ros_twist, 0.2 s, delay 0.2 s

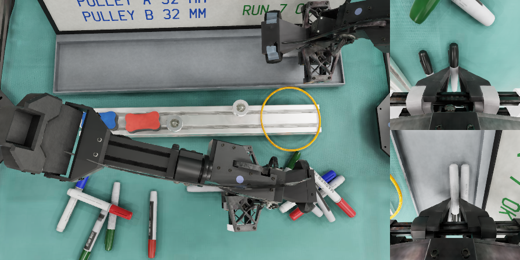R 171 -232 29, 22 1 -98, 97 4 22, 12. L -118 -59 13, 1 22 -97, -100 -2 -1, 13. Camera -130 1 681, 20 0 -98, 0 -100 -1

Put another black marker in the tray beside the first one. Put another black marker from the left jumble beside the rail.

right_twist: {linear: {x: -0.006, y: 0.000, z: 0.036}, angular: {x: 0.00, y: 0.00, z: 0.00}}
right_gripper: {position: 0.027}
left_twist: {linear: {x: 0.001, y: -0.007, z: 0.029}, angular: {x: -0.01, y: 0.02, z: 0.00}}
left_gripper: {position: 0.028}
